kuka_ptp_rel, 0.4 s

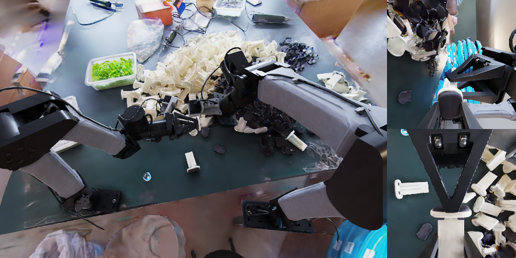R joints 28 89 70 -54 -26 -74, 258 -82 141, 1 52 -85, 96 22 15, 29. L joints -42 103 27 72 33 -79, 248 -32 136, 26 -96 -7, -14 -11 98, 27. Camera -44 -80 628, 48 8 -87, 8 -100 -5

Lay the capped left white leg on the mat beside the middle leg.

R: PTP_REL {A1 0.01, A2 0.01, A3 -0.02, A4 0.01, A5 0.05, A6 -0.01}
R: GRIP(18.6)
L: PTP_REL {A1 1.17, A2 -2.12, A3 -2.20, A4 0.01, A5 1.05, A6 0.67}
L: GRIP(39.1)
